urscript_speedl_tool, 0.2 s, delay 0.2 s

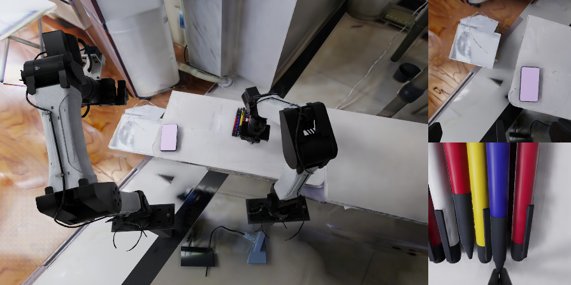R 139 823 429, 0 100 0, 98 0 -20, 3. L -306 537 423, -1 88 47, 100 -2 4, 95. Camera 841, -1 89 46, 100 1 0

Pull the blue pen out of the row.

speedl(in_tool([-0.009, 0.000, -0.002, -0.01, 0.00, 0.05]), a=5) # right
rq_move(199) # right
speedl(in_tool([0.000, 0.000, 0.000, 0.00, 0.00, 0.00]), a=5) # left
rq_move(0) # left
